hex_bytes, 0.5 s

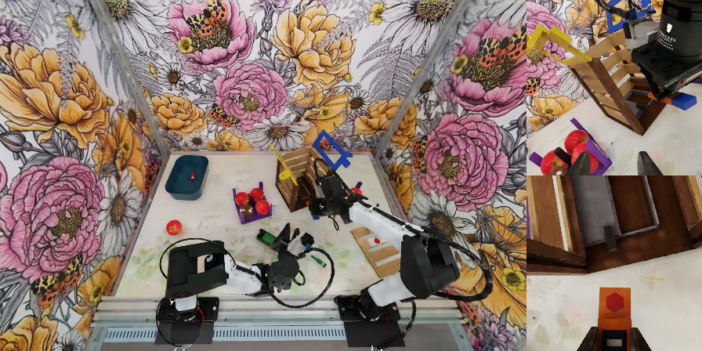R 213 779 483, -25 84 48, 97 19 16, 24. L 109 712 355, 26 4 97, 84 49 -24, 36. Camera 879, 1 77 64, 100 -1 0

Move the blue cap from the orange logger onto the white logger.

7EB6B16ED8B176FA84CFD8AC91F95580A8AD8629AE
